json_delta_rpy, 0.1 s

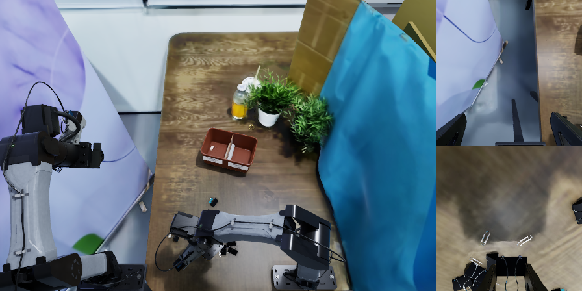R 90 16 50, 4 8 -100, 73 68 8, 31. L 274 352 312, 46 0 -89, 0 -100 0, 92. Camera -111 -20 965, 55 -1 -84, 0 -100 1

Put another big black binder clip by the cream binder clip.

{"right": {"position": {"x": 0.3, "y": 1.0, "z": 0.2}, "grip": 0.00}}
